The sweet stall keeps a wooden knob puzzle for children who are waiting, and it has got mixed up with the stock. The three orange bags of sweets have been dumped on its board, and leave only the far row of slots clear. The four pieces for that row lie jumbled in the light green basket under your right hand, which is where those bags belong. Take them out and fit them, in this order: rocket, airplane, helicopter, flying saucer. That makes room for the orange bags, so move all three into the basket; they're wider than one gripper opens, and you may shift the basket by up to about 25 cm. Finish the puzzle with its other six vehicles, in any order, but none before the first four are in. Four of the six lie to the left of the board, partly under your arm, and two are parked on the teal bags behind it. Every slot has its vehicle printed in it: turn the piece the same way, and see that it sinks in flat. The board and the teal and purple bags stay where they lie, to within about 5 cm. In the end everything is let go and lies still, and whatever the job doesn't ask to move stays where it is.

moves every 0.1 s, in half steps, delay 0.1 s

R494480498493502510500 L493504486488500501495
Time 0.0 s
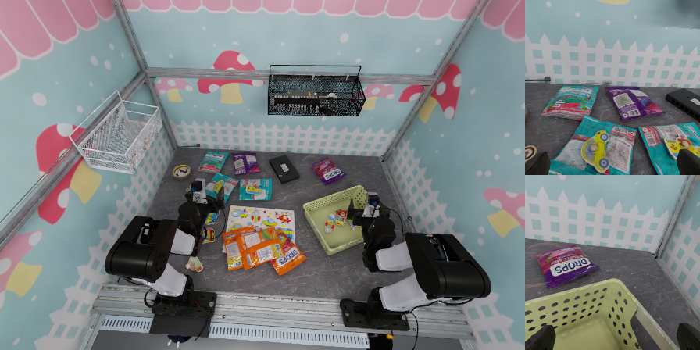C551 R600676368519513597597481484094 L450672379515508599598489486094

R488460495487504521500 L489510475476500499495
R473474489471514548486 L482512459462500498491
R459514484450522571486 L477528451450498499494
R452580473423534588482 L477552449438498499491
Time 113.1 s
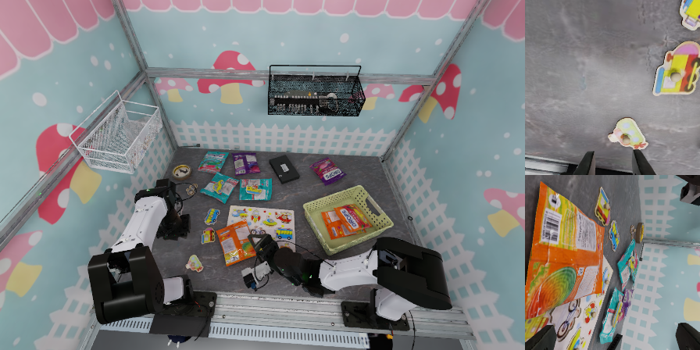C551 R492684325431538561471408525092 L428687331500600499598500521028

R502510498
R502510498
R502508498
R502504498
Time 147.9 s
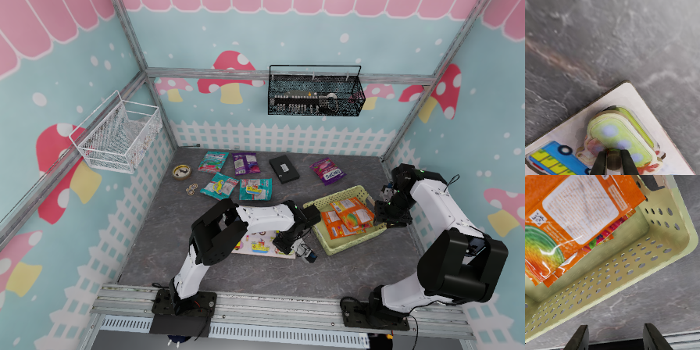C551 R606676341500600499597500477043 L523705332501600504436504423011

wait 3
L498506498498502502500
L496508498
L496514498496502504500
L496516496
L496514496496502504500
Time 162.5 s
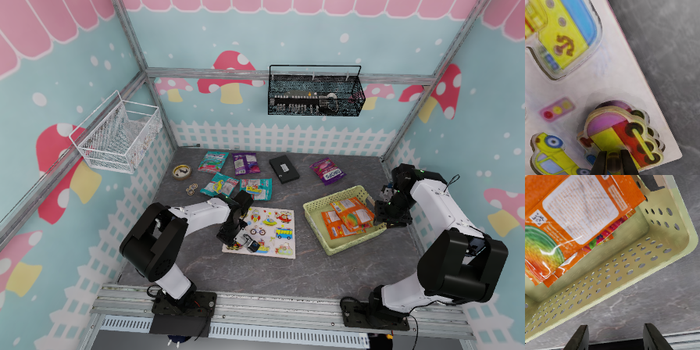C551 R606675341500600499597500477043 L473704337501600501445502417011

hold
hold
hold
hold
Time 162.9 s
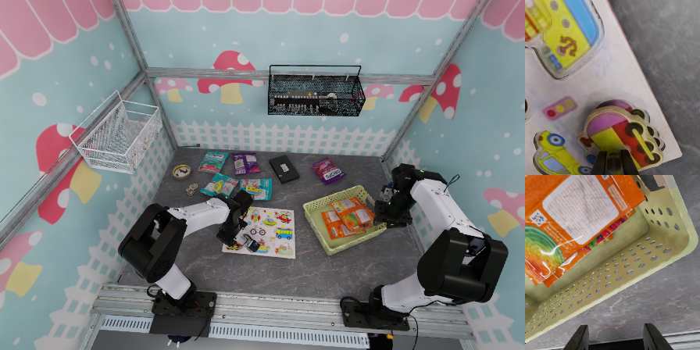C551 R606675341500600499597500477043 L474704337502600502445503417011

hold
L498504496
L498508496496500502500
L498514494494500502500
L498518494492500504500
L496522494492500504500
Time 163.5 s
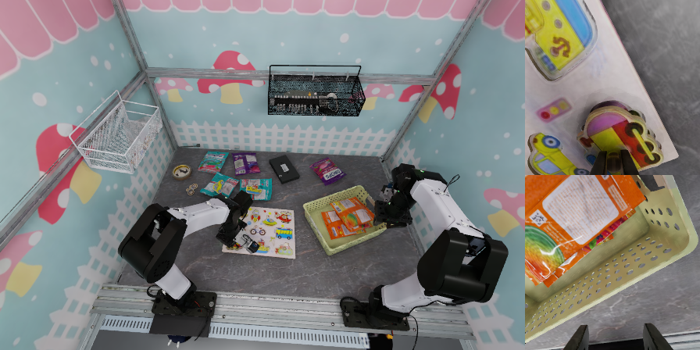C551 R606675341500600499597500477043 L473704337501600501445502417011

L496522494490498507500
L496518496494498504500
L498514498
L500510500
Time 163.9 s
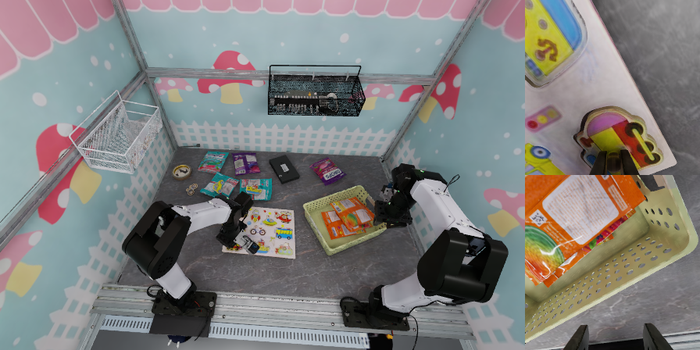C551 R606675341500600499597500477043 L473706336499600498445498417011

L500508500
L500508500
L500510500
L500508500
L500506500
L500506500
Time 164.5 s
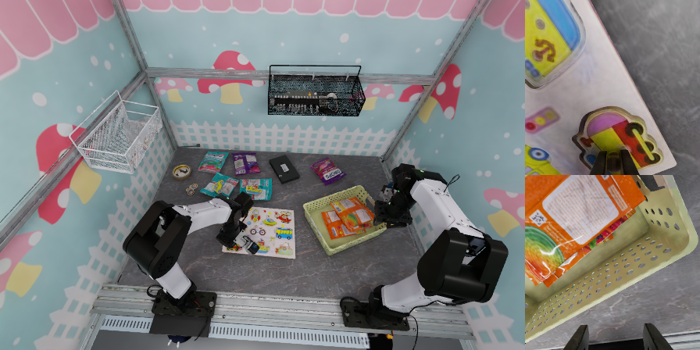C551 R606675341500600499597500477043 L473707336499600498445498417011

L500506500
L500506500
L500506500
L500506500
L500506500
L500506500
L500506500
L500506500
L500484500
L500464500
L500458502
L502454504504500500500
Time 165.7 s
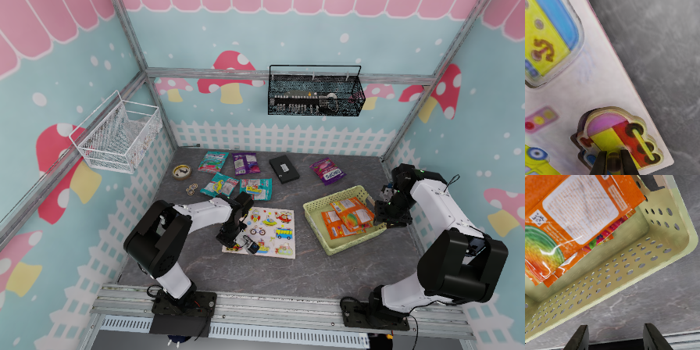C551 R606675341500600499597500477043 L472706335498600496445496417011

L502464508510500497500
L505474510516500495500
L505486512516500495500
L503498512516500497500
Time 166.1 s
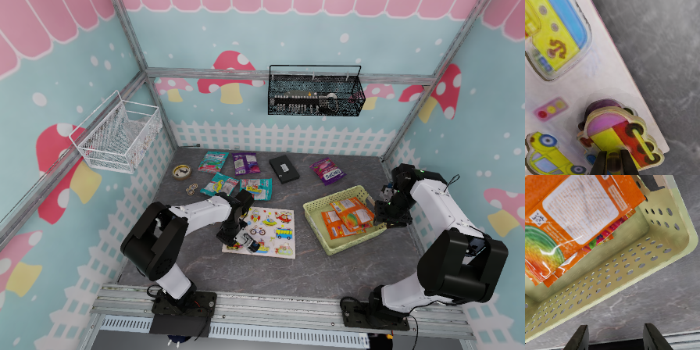C551 R606675341500600499597500477043 L473703336500600499445499417011

L501504512512498497500
L501504514512498497500
L503500514512498497500
L501500512510500499500
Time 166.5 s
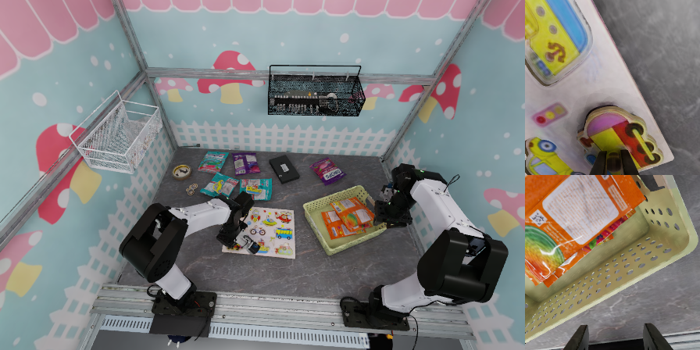C551 R606675341500600499597500477043 L473705336500600500445500416011

L499498512508500500500
L499494510508500500500
L498494508506500500500
L496494506
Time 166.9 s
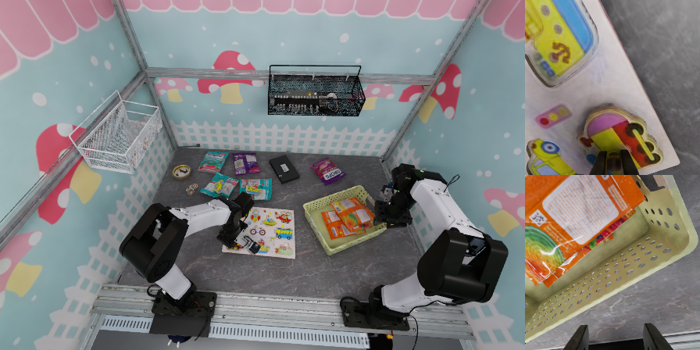C551 R606675341500600499597500477043 L474705336501600502445502416011

L496494508
L496494506
L498494506
L500494504
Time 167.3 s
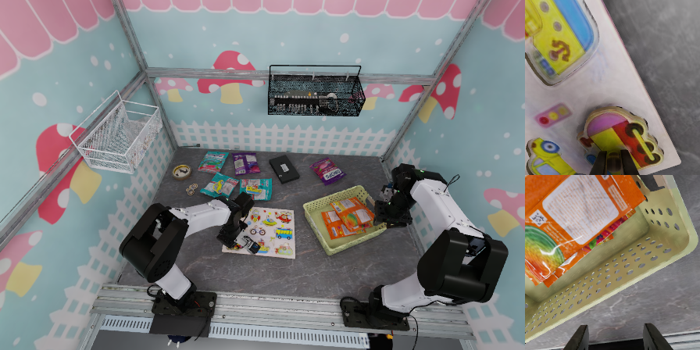C551 R606675341500600499597500477043 L473705337500600502445502416011

L500494504
L500496502
hold
hold
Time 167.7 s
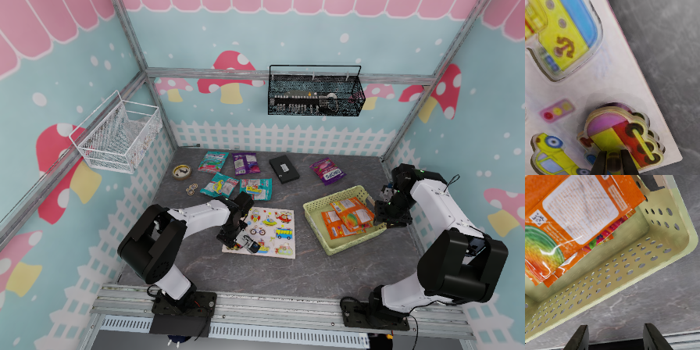C551 R606675341500600499597500477043 L473705337501600504445504416011

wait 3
L498502498498500502500
L498504498
L498506498
L498506498
L498506498
L498506498
L498506498
L498506498
L498506500
L498506500
L500504500
hold
hold
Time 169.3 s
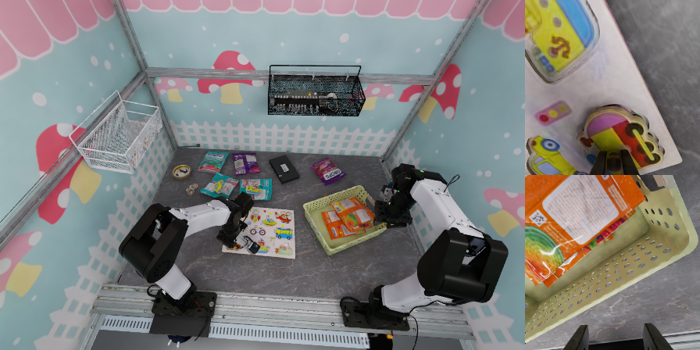C551 R606675341500600499597500477043 L473705337500600503445503416011

hold
L500502500500500502500
L498504498498500502500
L498508498496500504500
L498508496
L498506498
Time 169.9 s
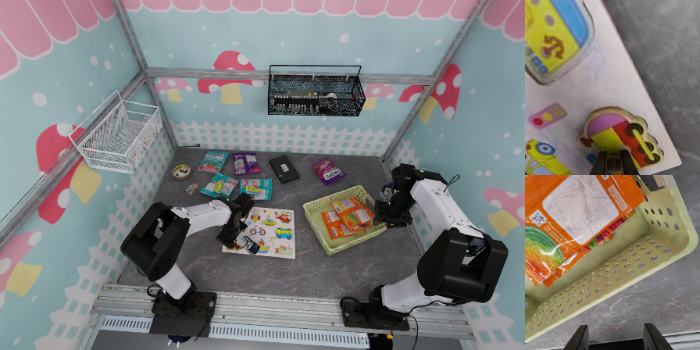C551 R606675341500600499597500477043 L472707336498600501445500416011

L498504498498500502500
hold
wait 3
L500502498498500500514
L500502498498500500514
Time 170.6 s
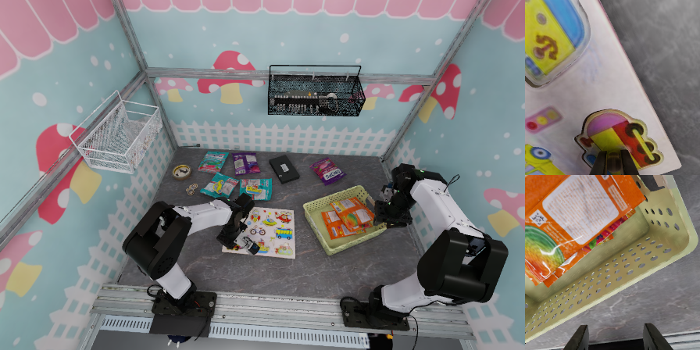C551 R606675341500600499597500477043 L472707336498600501445500416013

L500502498498500500510
L502502504
L504502504
L504500504
L504476504
L504450504
L502414504
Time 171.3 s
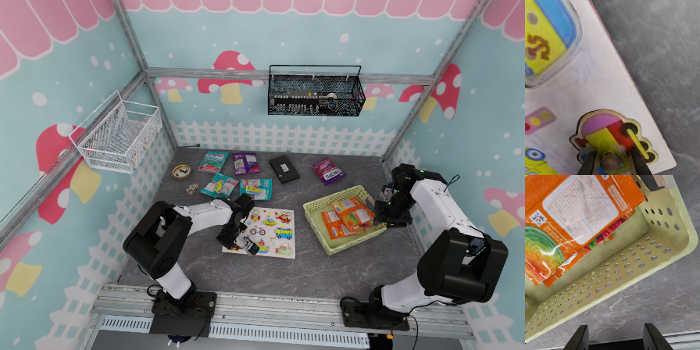C551 R606675341500600499597500477043 L472707336496600500445498416025

L500382502
L468386528506464496500
L433406552508430496500
L400444572508398494500
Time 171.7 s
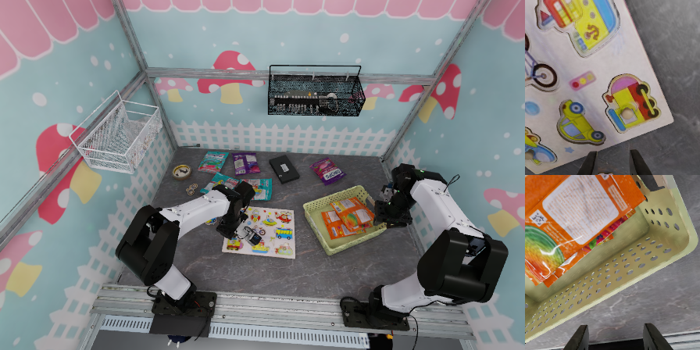C551 R606675341500600499597500477043 L470692343499600504456503410025

L396466580510386491500
L405476587511384487500
L411482593513384483500
L440498575513410485500
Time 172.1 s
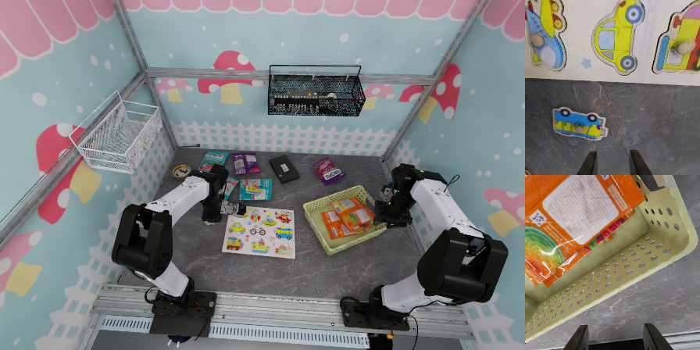C551 R606675341500600499597500477043 L452689356498600506513506401025

L467510554513438487500
L496508528509466489500
L505500518508482492500
L506494508506490494500
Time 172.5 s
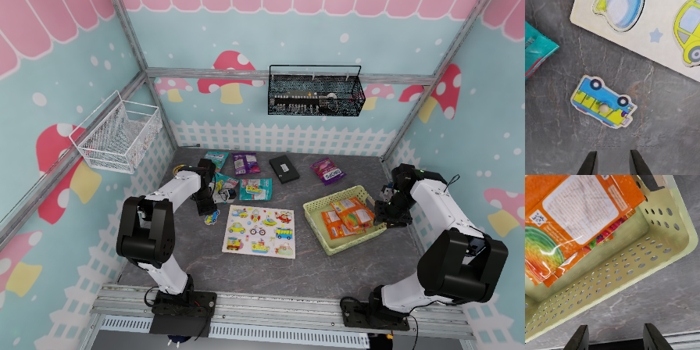C551 R606675341500600499597500477043 L448691362499600510537509407025

L506494504504494494500
L504494502504494494500
L504494500504496496500
L502494500
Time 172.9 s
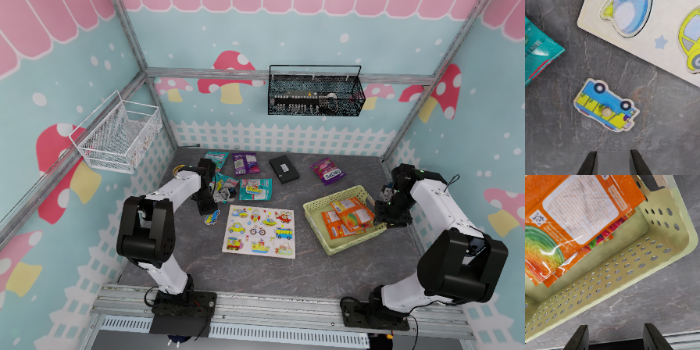C551 R606675341500600499597500477043 L448692362501599510538509408025

L502492500
L500490500
L500490502
L500492500
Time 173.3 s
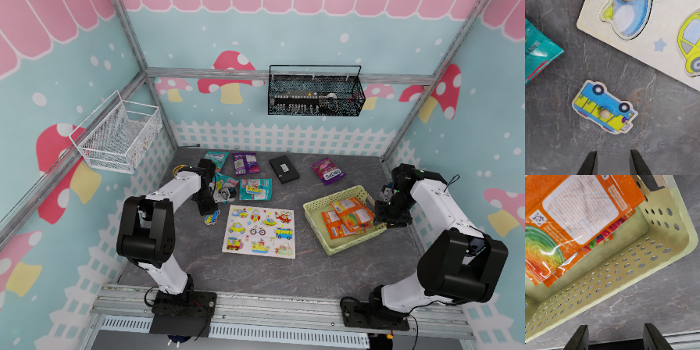C551 R606675341500600499597500477043 L448691362501599510539509409025

L500494500
hold
hold
hold
